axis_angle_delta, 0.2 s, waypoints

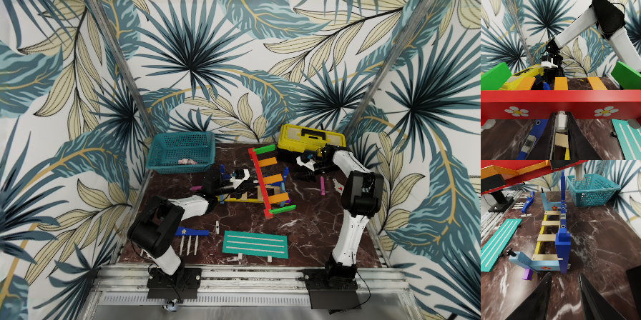R 416 -206 140, 4 86 -50, 100 -4 1, 41. L 315 -6 222, 22 -97 -3, -97 -22 -15, 17. Camera -114 68 893, 63 -1 -78, 0 -100 2

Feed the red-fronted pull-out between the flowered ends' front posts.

right rotation: -0.04 -0.87 0.50 0.1; gripper: 4.1
left position: -1.8 -3.5 5.8; rotation: -0.34 0.83 0.44 8.4; gripper: 0.0
